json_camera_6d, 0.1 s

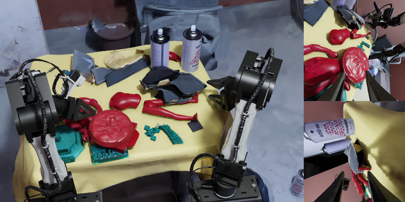R 203 -40 1437, -71 -23 66, 16 87 47, 52. L -198 33 1305, 80 18 58, 57 8 -82, 46. Camera 1125, 0 -65 -76
{"right": {"position": [0.203, -0.040, 1.437], "rotation": [0.683, -0.439, 0.584, 0.158, 0.869, 0.468], "gripper": 0.052}, "left": {"position": [-0.198, 0.033, 1.305], "rotation": [0.195, -0.980, 0.044, 0.574, 0.078, -0.815], "gripper": 0.046}}

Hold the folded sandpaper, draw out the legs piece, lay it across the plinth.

{"right": {"position": [0.203, -0.040, 1.437], "rotation": [0.683, -0.439, 0.584, 0.158, 0.869, 0.468], "gripper": 0.052}, "left": {"position": [-0.167, 0.025, 1.298], "rotation": [0.376, -0.921, -0.098, 0.508, 0.293, -0.810], "gripper": 0.045}}
